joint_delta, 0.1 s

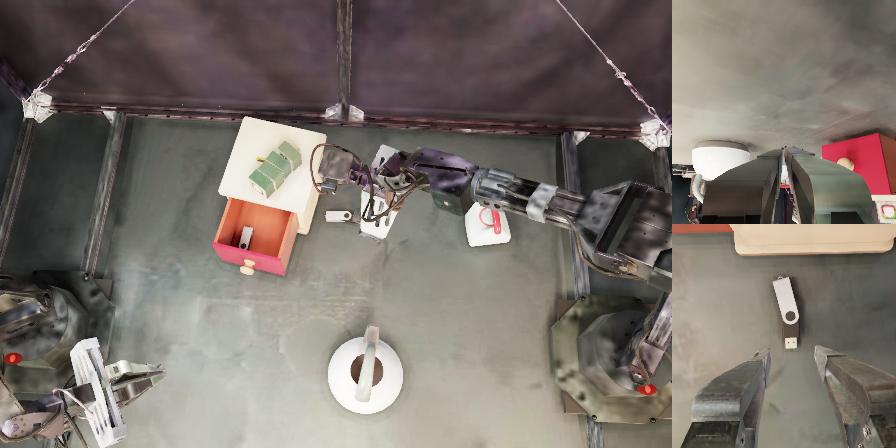R joints -31 19 11 9 41 -26, 227 -44 64, 8 33 -94, 98 -18 1, 35. L joints -65 -18 66 55 62 51, -69 260 80, 35 -62 -71, 87 49 0, 0. Camera -161 -22 1037, 34 2 -94, 5 -100 0

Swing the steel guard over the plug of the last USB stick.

R499513512502488506501
